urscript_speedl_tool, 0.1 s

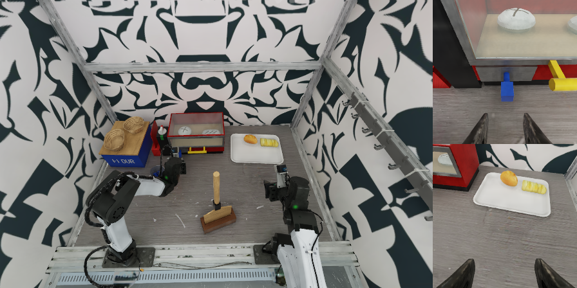R 245 714 373, -13 54 83, 99 -2 17, 69. L -202 815 550, -2 44 90, 100 1 2, 39. Camera 884, 0 78 63, 100 0 0

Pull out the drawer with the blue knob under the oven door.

speedl(in_tool([0.000, 0.000, 0.000, 0.00, 0.00, 0.00]), a=5) # right
rq_move(61) # right
speedl(in_tool([-0.004, 0.000, -0.002, 0.00, 0.00, 0.00]), a=5) # left
rq_move(145) # left
